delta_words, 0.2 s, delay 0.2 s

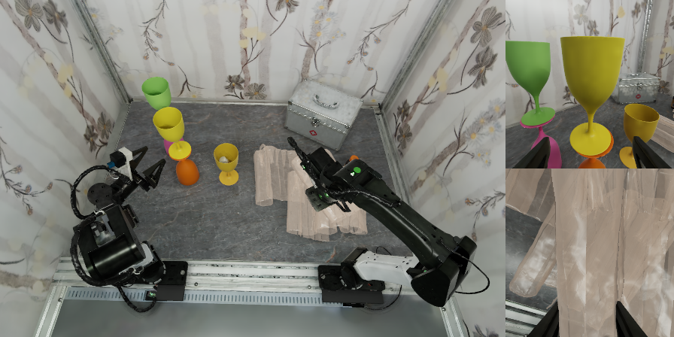R 214 753 376, 6 93 35, 87 -22 44, 45. L -288 714 483, 60 -11 79, 79 -2 -61, 74. Camera 951, 1 85 53, 100 -1 0

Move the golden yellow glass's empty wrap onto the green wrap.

R left 4 down 8 away 3 ccw 1 open 26 L right 0 close 1
